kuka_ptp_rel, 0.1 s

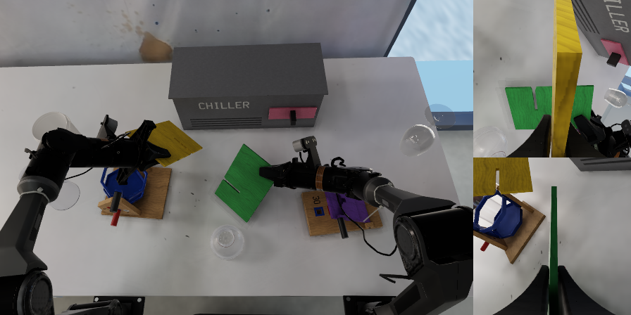R joints 13 105 -44 -78 -56 86, 328 -58 123, 30 87 -38, 51 -49 -71, 5. L joints 6 86 -62 -51 63 -10, 332 176 211, 31 -64 -70, 48 -53 70, 5. Camera 6 -18 852, 44 4 -90, 1 -100 -4

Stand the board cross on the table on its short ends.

R: GRIP(0.0)
L: PTP_REL {A1 -0.87, A2 3.79, A3 0.82, A4 -2.49, A5 -1.35, A6 3.53}
L: GRIP(0.0)
